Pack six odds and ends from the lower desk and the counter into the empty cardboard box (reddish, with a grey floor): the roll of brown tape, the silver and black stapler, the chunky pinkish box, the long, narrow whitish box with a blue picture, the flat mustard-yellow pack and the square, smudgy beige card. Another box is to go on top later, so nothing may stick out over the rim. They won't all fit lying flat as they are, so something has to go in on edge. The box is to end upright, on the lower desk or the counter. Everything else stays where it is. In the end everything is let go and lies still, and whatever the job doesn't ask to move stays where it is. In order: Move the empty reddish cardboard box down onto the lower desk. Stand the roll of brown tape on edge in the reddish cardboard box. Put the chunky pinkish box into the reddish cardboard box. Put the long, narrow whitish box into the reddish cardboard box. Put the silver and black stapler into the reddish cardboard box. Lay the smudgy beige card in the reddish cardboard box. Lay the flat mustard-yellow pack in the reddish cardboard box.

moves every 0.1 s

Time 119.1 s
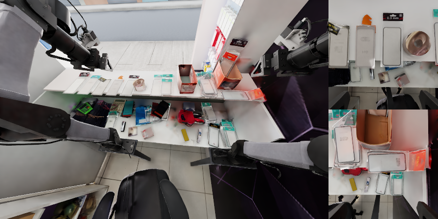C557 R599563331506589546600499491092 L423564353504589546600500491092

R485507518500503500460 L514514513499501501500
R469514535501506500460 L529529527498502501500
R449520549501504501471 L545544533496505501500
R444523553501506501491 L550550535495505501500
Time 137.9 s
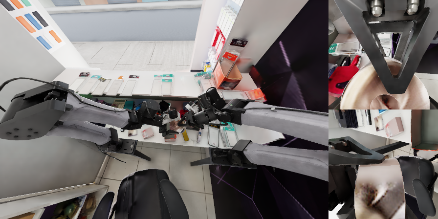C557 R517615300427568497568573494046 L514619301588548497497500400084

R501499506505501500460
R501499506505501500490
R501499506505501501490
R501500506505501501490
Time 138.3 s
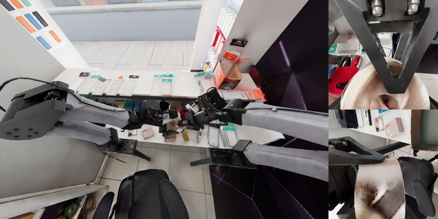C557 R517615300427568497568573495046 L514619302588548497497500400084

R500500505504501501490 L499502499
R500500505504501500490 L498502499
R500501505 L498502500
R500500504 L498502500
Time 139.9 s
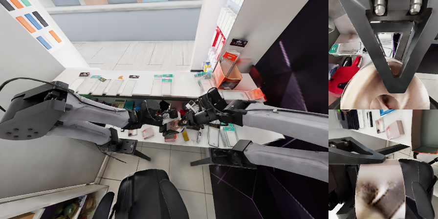C557 R517615300426568499568574497046 L514619302588548498498501400084

R500500501 L499501499499500500514
R500500500 L500500500500500500509
L495504498499501503509
R500500496 L490508495498502505500
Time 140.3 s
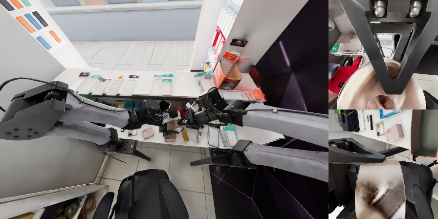C557 R517615302426568502568574499046 L514618303588548500499500400091

R500500495497499501490 L466505491496503509500
R501501494496499500490 L444503489493502512500
R503503493497498500490 L426504489490496517476
R504504492498496500490 L419510491488490522476
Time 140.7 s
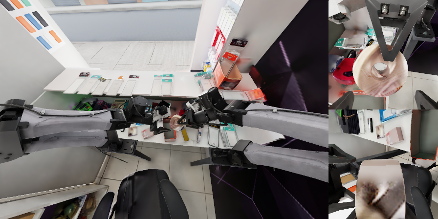C557 R517615303427568504568573499046 L503613303587549502504497400081

R513516489499491498490 L411514501487473529487
R521528486501485495490 L401515510486457535500
R514531480502471485490 L402505515488450534500
R502529471502458475490 L405493520490447531500
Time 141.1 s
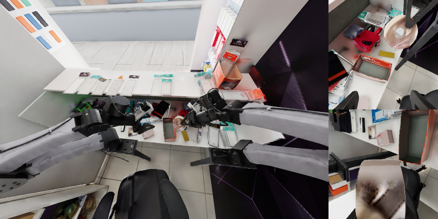C557 R522623304434575501575566510046 L477609305571565525541491409069

R491521470503450471490 L409494518490450528500
R488512474506448471490 L413495516490453526500
R493513478506450471490 L420504513490458521500
R498516478506451469490 L428510511490464517500
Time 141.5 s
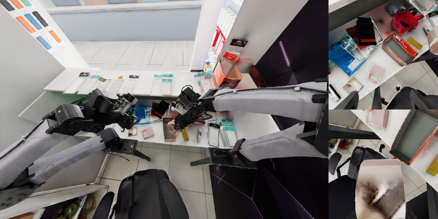C557 R513626302459590487573541554046 L454608312540580544580493441069

R500518488508451470490 L433530513488469513500
R500517497510450471490 L440542513488477510500
R499518515513450474490 L440553517490481509500
R497518528516449476490 L441554524494484508500
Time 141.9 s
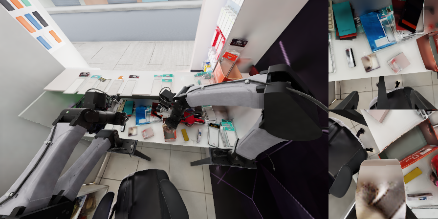C557 R505631307481598492551517584046 L432620316513589545598495480069

R496519546519451480490 L434548531498481509500
R495520558521453483490 L425545536501477511500
R495523556519459486490 L426546541500475510500
R493525554517465489490 L427548545500473510500
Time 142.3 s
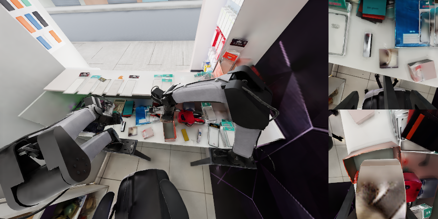C557 R500637327494599515508486599046 L411642322497595532599497517069

R496533538510475492490 L445548561500478508500
R496540523504483494490 L460546575501481506500
R501543505498491495490 L471540585502485505500
R506544493494496494490 L479539587501488504500
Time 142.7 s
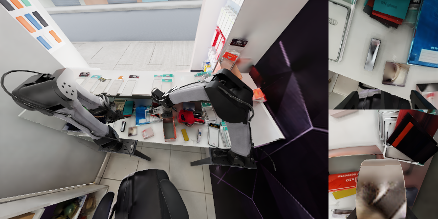C557 R498647337494597524494476597046 L404661338496598521594497533069

R509536487492498494490 L485540570497489502500
R513531483491499493490 L490543552492491500500
R515523482490499493490 L492537537491493500500
R500500500500500500490 L500500500500500500500
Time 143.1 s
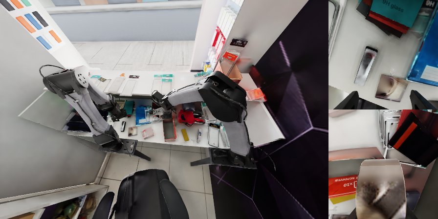C557 R497652337494597524493476597046 L404672342498599511591497542069

R500500500 L500500500500500500500
R501501499 L499502503
R505503494497500498490 L500503498
R508504490495499497490 L500503496
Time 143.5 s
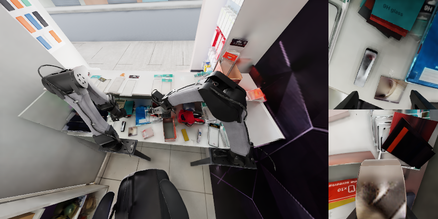C557 R495651340491596528495471596046 L404672344497599514590496543069

R509504489494499496490 L501503496497502499500
R509505489494499496490 L501503496497502499500
R509505488494499496490 L501503496497502499500
R509505489494499496490 L498498473498505500500
R509505489494499496490 L495494451500508500500
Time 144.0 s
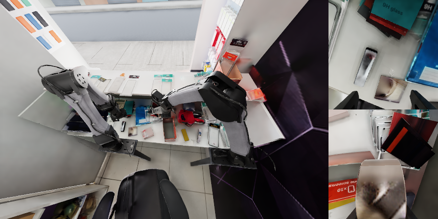C557 R495651339492596528495472596046 L404672341498599513591496542069

R508504490495499497490 L504478424494511496524
R505503492496500498490 L512462416489513493524
R503502494 L513436445491517493513
R501502496 L516419461490519493500
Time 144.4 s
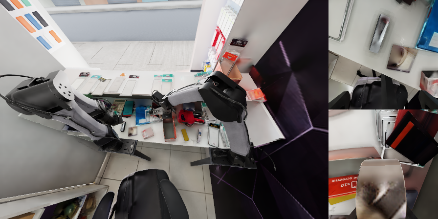C557 R497651338495597525494475596046 L403657322500599511593496536091

R499501497 L517414470491520493500
R499501498 L516414473491520493500
L515417472491519493500
L515419471491519494500
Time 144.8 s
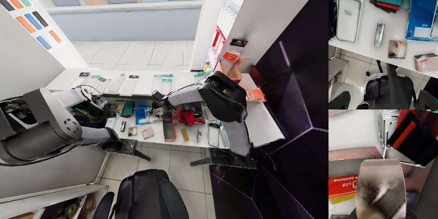C557 R497652337495597524494476597046 L402629322499599514598498521091

L512418480493518496500
L510417487496517497500
L506429515496516499500
L504441539496516500500
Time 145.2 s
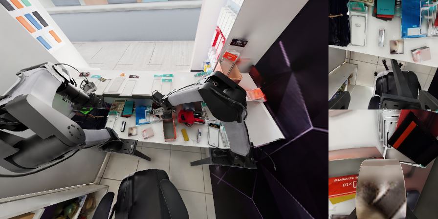C557 R497652337495597524494476597046 L401602327498598517600501506091

L505469568497514500500
L504491585498510501500
L506504583498506501500
L504504584500505503500
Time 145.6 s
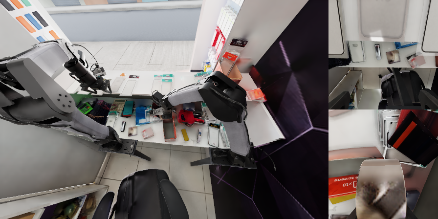C557 R497652337495597524494476597046 L404599349503599513600498491091

L502506577501504503500
L501510571501503503500
L500516554500501503500
L499519542499500503500
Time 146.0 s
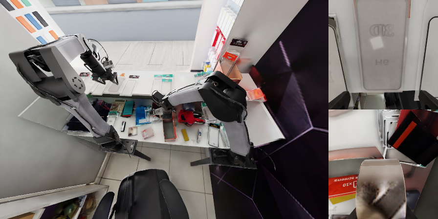C557 R497652337495597524494476597046 L407603374504599513599498486091

L499515524498500503500
L498509514498500503500
L497504507499500503500
L496501505499500503500
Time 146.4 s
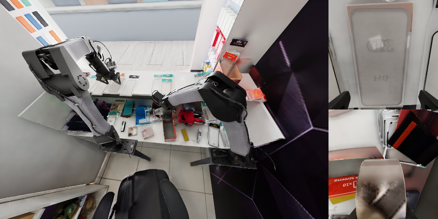C557 R497652337495597524494476597046 L407607378505599511599497485091

L495501505499500503500
L495501505499500503500
L496502503499500503500
L496502503499500503500
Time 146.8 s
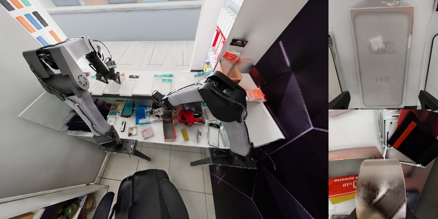C557 R497652337495597524494476597046 L407606379504599512599498485091

L497502502
L498501502
hold
hold
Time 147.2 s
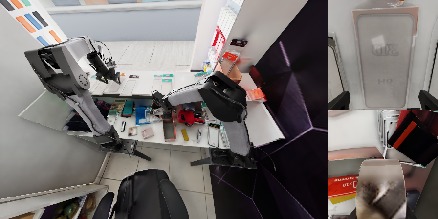C557 R497652337495597524494476597046 L406607379502599511599500485091

hold
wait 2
L502512502499498499500
L503523505498497499500
L503527504498497499500
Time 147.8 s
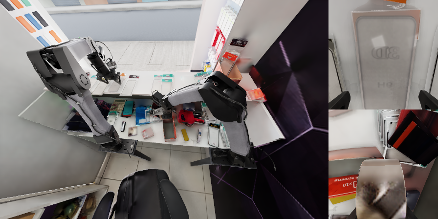C557 R497652337495597524494476597046 L407609381502599511599500487091

L502528501
L501524496498500500500
L500520494498500500500
L501515494
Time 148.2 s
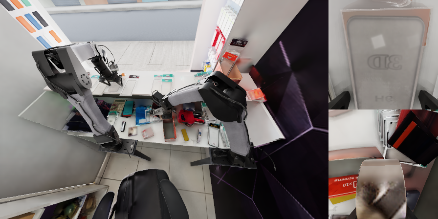C557 R497652337495597524494476597046 L407613381502599510599500487091

L501514492497500499500
L501511495498500499495
L500508497499500499495
L500508497499500499493
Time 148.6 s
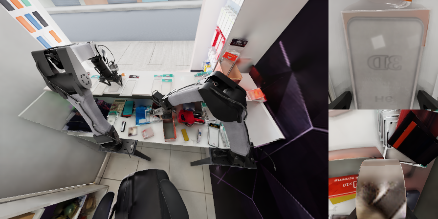C557 R497652337495597524494476597046 L407613381502599511599500487087

L500509497499500499493
L500509496498500500493
L500509495498500500493
L500509495498500499493
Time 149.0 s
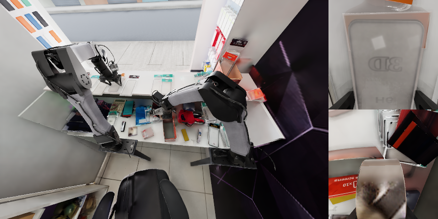C557 R497652337495597524494476597046 L407613382502599511599500487076

L500509495498500499493
L500508495498500499493
L500508494498500500493
L500508494498500500495
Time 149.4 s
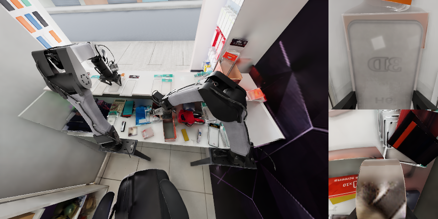C557 R497652337495597524494476597046 L407613382502599512599500487072

L500508494497500500495
L500508494497500500506
L500508494497500500500
L500508494497500500500
L497503491499499500500
L495497487501498500500
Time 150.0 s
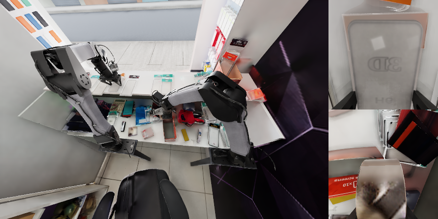C557 R497652337495597524494476597046 L407613382502599513599500487072

L496499483499498500500
L498501480497499500500
L499503480495499499500
L500505478494499499500
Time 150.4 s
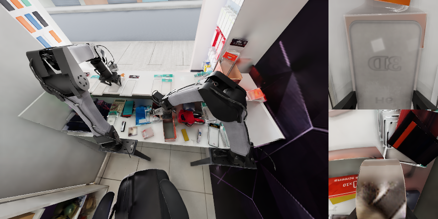C557 R497652337495597524494476597046 L407613381501599516599501488072

L499505480493499499500
L499505480493500499500
L499505481493500499500
L499505481493500499500
L499505481493500499500
L499505481493500499500
L499505481493500499500
L499505481493500499500
L499505481493500499500
L499505481493500499500
L499505481493500499500
L499505481493500499500
L499505481493500499500
L500502483493500499500
L500500485493500499500
L499498482493500499500
L499497479493500499500
L499497479493500499500
L499497479493500499500
L499497479493500499500
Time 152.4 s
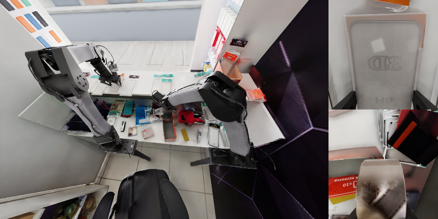C557 R497652337495597524494476597046 L407613380502599517599500488072

L499497479493500499500
L500497481493500500500
L501497485495501500500
L501497489497501500500
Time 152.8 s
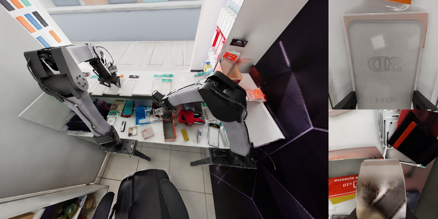C557 R497652337495597524494476597046 L407613377502599511599500489072

L501496493
L501496495
L501497500
L500497502
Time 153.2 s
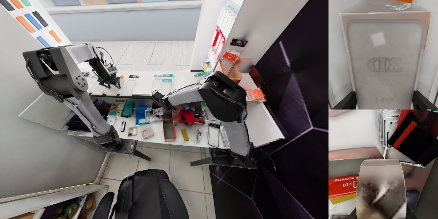C557 R497652337495597524494476597046 L407613374502600508599499489072

L500497504
L500497504
L500497504
L500497504
L499497504
L499497504
L499497504
L499498504
L499498504
L499499504
L499499504
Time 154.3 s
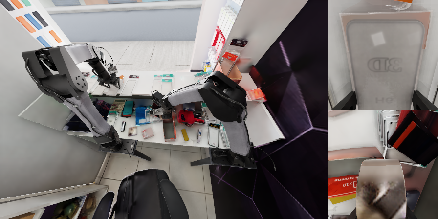C557 R497652337495597524494476597046 L407613374502600509599499488072

R507506491495498496490 L499499504501500500517
R515513481490497492490 L499500504501500500517
R514514481490497493490 L500498499499500500511
R511515484492497494490 L501495494497500500500
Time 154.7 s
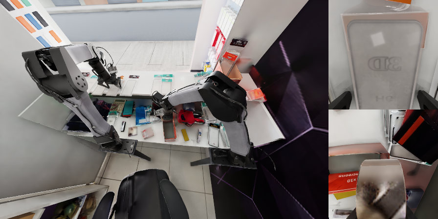C557 R500652335498598520493480598046 L407613374502600509599499488087

R506513490495498496490 L501474486497500499500
R504512494496498497490 L501453479496500499500
R504512495496498497490 L496451461499500499480
R504512495496498497490 L493461443501500499480
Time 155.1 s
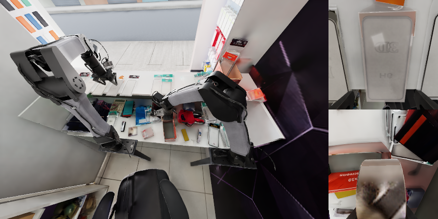C557 R500652335498598520493480598046 L405601370501599512599500489074

R504512494496498497490 L489489424501500499489
R504512494496498497490 L488512420500501499500
R504512494496498497490 L489523422
R503510494497499498490 L489523429501503498500
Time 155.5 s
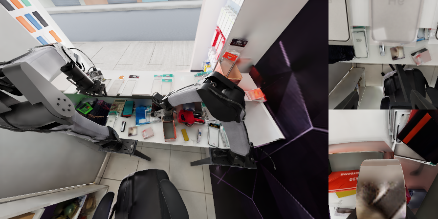C557 R501654334500598518491482598046 L400601341499599511600502493069

R501506496 L486524438504503499500
L484527443506503501500
L480544463508501503500
L477559481509499505500
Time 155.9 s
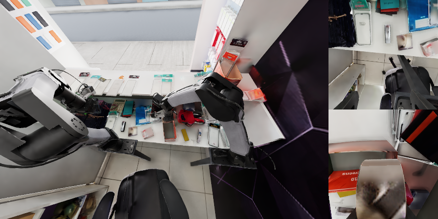C557 R501655333500599516491484598046 L393611319495599514600505499069

L482575511509498503500
L485583533510497502500
L487582547510497503500
L488581551511496503500
